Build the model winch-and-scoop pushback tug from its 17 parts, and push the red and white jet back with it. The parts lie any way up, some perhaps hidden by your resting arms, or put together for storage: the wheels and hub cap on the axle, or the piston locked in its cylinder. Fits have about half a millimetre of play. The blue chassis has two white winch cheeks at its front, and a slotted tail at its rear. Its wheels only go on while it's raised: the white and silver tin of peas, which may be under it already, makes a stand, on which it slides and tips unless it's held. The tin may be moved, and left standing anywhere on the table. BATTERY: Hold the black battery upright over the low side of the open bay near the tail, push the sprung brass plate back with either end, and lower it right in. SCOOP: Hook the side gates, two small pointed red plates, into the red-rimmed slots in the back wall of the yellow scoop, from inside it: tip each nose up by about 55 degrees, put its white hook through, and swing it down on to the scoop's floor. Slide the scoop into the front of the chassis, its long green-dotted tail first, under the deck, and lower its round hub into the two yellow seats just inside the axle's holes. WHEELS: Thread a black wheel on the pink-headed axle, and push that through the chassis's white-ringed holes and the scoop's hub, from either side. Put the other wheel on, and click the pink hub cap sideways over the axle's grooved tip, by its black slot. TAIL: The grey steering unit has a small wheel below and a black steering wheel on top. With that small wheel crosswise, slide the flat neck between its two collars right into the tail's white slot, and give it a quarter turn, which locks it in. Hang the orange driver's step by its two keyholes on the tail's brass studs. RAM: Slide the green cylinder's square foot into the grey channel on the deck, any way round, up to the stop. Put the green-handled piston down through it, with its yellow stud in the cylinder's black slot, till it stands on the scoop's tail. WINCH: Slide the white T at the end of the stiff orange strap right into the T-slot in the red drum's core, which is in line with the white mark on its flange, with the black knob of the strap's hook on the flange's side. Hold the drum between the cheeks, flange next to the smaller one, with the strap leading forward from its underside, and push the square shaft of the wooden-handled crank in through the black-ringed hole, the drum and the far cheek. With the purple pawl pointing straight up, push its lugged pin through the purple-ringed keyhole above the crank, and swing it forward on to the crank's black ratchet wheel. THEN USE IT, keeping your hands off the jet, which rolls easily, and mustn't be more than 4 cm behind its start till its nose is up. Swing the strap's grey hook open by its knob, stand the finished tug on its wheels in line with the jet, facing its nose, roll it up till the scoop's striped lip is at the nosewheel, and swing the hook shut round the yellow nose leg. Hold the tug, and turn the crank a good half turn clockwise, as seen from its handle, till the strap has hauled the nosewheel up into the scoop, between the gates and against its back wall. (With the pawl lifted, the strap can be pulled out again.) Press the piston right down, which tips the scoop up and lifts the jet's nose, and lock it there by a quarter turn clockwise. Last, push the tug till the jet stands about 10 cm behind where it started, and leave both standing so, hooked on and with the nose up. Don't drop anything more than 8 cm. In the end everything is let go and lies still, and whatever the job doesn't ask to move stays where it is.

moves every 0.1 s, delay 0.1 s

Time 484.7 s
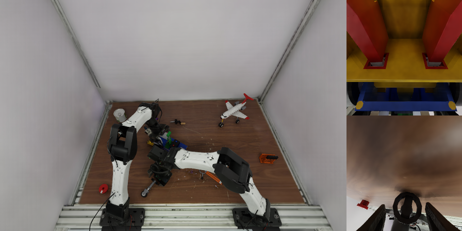C551 R465716318456588484576528442051 L479707370544586473551501586072

R501503500500500500460
R502503500500500499460
R502503500500500499460
R503502500500500499460
R503502500
R503503500
R502502500
R503502500
R502502500
R503502500
R503502500
R502502499
R502502500
R502502500
R502502500
R502502500
R502502500
R502493500
R502483500
R504469502503498500490
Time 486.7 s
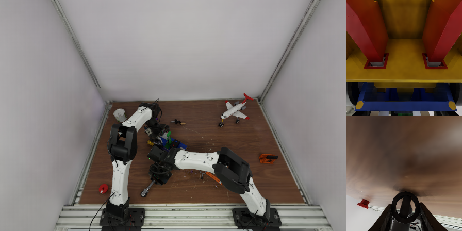C551 R464716318455588484576529442041 L479707370544586474551501586072

R504456505506495502490
R511449511515488504490
R516444518523482507490
R519441523530475511490
R523445527533472512490
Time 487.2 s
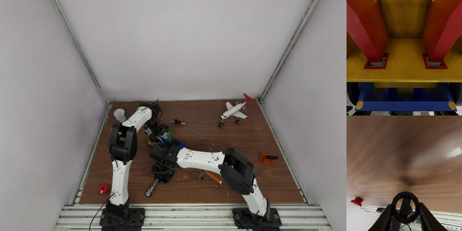C551 R472709320460591491585533458041 L479707370544586474551501586072

R524451530535470512490
R520453531537468512490
R517451531539467513490
R514448532540466514490
R514446533540466515490
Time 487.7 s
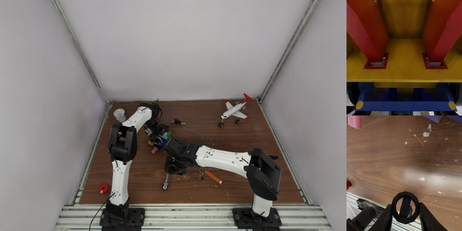C551 R486703327457590506590543500041 L479707370544586474551501586072

R513445533541466516490
R513445532541466516490
R511445530541465516490
R510443529542464516490
R509442528542463516490
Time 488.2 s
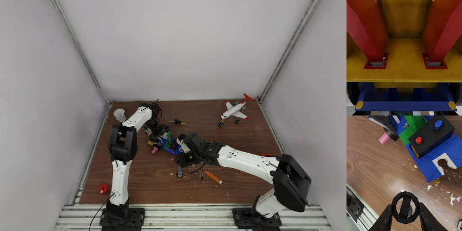C551 R499695338445581521578540549041 L479707370544586474551501586072

R510441526543463516490
R510440524543462516490
R509446520542463515490
R507451517540464514490
R500466510533470513490
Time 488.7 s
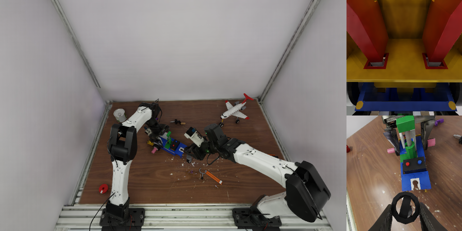C551 R511688349429565526547517586041 L479707370544586474551501586072

R495478505527476512490
R490478501520483511490
R487474501515488511490
R486468504512491511490
R488468504510493510490
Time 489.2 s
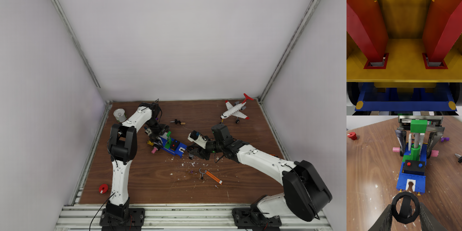C551 R512689350422558523532505595041 L479707370544586474551501586072

R490471503508494509490
R491472504508495508490
R492474504507496507490
R494478504506498506490
R496482504504499504490
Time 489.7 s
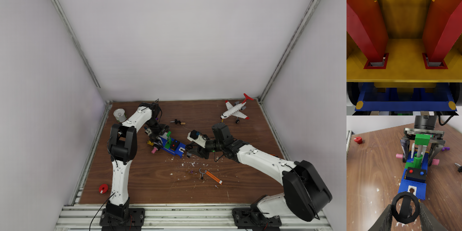C551 R510686350418553522527503596041 L479707370544586474551501586072

R498487503503500503490
R500491502
R500496500
hold
R501502500
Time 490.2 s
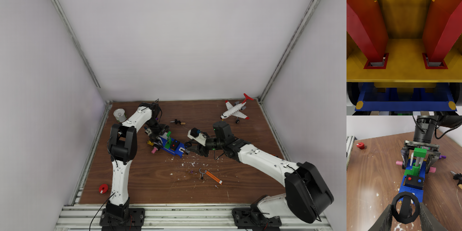C551 R509682351416550523526500596041 L479707370544586474551501586072

R501502500
R500502500
R500502500
R501502500
R501502500
R501502500
R501502500
R500502500
R501506500
R501510501
R501517501499500500490
R501524502
R502525501
R502526500497499500490
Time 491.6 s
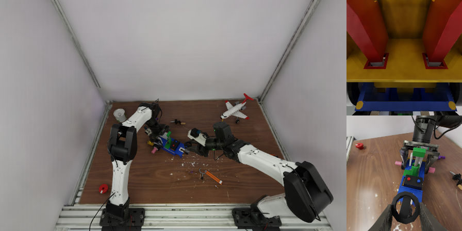C551 R509684351416549523527500596041 L479707370544586474551501586072

R501521500
R501520499
R500521498498498501490
R500518497498498501490
R500517497498498501490
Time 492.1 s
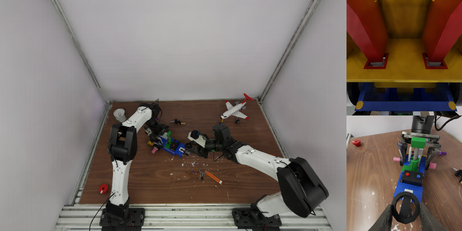C551 R510689352416549524527500596041 L479707370544586474551501586072

R501517497498498501490
R501518497498498501490
R501517496497498501490
R500515495497498501490
R500512495
